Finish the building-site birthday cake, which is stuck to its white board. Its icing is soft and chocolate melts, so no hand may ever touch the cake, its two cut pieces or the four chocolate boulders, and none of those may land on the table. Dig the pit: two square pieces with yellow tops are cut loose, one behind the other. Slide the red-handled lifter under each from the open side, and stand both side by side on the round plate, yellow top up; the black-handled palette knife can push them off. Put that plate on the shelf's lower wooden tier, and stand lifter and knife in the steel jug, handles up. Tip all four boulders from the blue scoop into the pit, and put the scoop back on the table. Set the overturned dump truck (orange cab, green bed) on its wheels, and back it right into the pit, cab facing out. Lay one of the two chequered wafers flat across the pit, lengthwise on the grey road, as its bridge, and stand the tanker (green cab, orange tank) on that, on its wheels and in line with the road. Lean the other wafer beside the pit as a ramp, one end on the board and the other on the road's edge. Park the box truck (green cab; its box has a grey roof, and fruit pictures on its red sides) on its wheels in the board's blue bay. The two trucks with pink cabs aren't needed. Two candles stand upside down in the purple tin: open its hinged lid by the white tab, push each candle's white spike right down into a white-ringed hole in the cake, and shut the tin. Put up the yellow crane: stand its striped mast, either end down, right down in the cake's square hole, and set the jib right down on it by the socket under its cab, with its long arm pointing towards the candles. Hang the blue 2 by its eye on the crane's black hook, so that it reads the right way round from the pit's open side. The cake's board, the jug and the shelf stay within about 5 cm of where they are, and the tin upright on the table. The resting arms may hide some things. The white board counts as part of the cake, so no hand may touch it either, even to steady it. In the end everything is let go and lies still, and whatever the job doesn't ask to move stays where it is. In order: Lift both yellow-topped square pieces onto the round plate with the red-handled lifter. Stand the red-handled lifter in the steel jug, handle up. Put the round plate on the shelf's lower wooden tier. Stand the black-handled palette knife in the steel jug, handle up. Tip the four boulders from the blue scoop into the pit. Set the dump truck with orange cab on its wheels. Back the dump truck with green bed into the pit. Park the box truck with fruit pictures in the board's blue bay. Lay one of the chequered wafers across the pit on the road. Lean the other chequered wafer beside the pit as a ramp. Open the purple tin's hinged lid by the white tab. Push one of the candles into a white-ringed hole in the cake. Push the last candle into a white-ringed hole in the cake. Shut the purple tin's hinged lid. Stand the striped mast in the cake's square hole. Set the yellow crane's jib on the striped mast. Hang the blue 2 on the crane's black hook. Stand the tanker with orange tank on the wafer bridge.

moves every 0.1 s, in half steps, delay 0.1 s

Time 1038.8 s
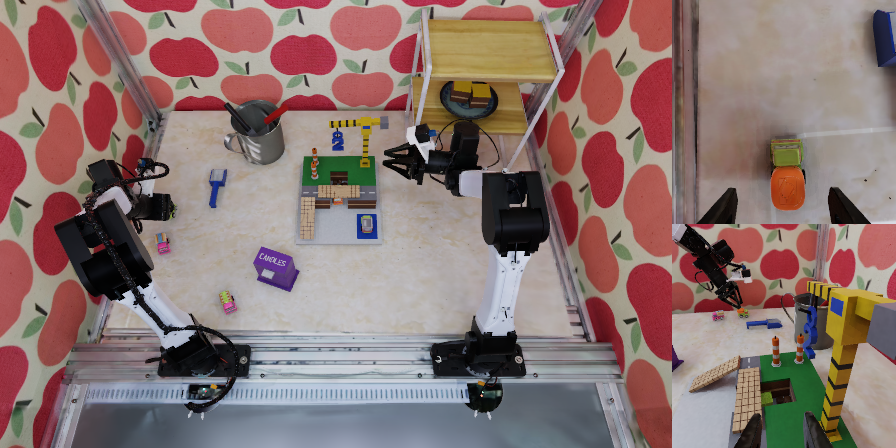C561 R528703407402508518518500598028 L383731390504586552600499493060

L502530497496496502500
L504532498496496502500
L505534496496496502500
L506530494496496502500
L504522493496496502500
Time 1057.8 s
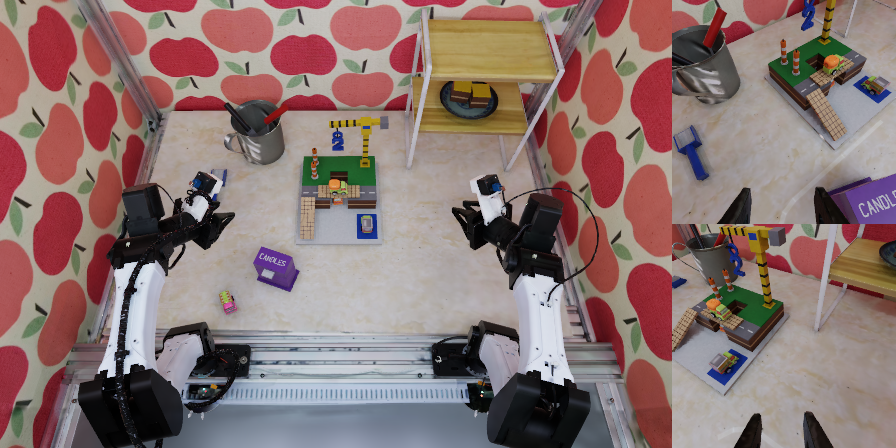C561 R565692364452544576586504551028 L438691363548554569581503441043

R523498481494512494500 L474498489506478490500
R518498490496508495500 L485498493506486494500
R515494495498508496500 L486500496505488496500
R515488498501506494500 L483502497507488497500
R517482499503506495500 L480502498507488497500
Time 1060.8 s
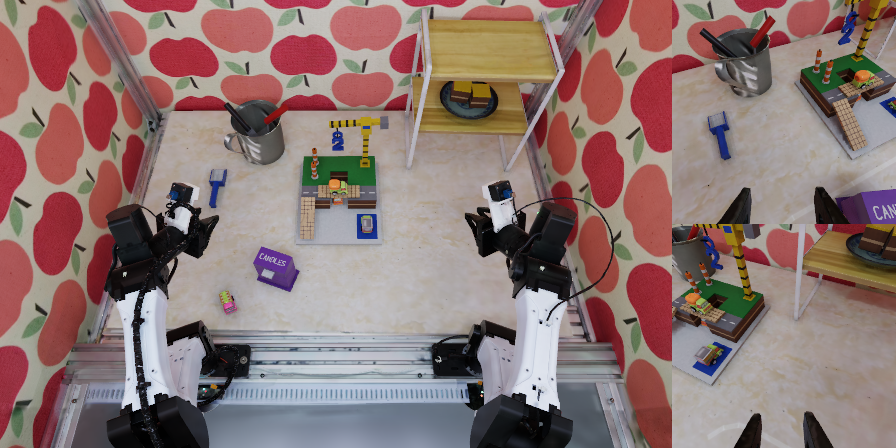C561 R571690359463547580591500542028 L430690360537547580591501458043

hold
hold
hold
hold
hold
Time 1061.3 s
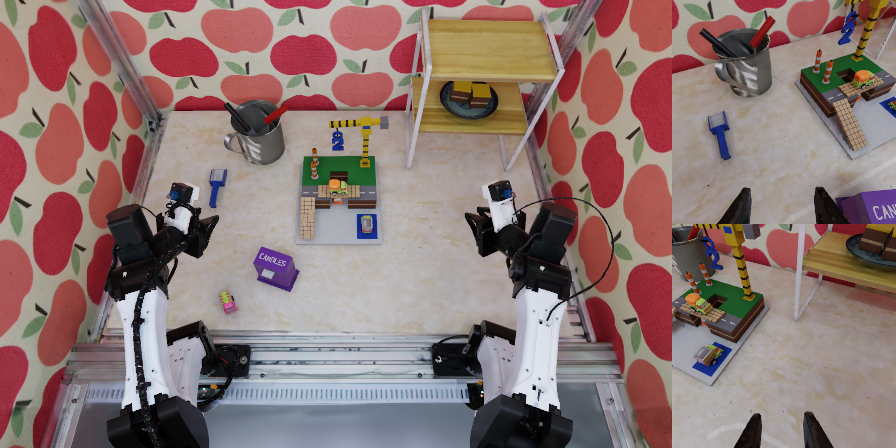C561 R571690359463547580591500542028 L430690360537547580591501458043

done
